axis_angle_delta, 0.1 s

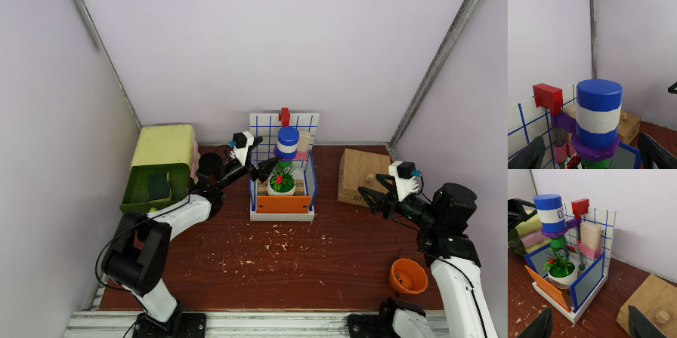R 300 -252 307, 79 57 -22, 58 -81 -1, 68. L 410 27 327, 54 -83 16, -84 -54 1, 87. Camera -117 54 883, 63 2 -78, 1 -100 -1

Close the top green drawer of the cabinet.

right position: 0.0 0.0 0.0; rotation: 0.25 -0.32 0.91 0.1
left position: -1.7 3.9 -0.5; rotation: 0.48 0.46 0.75 6.7; gripper: 8.9
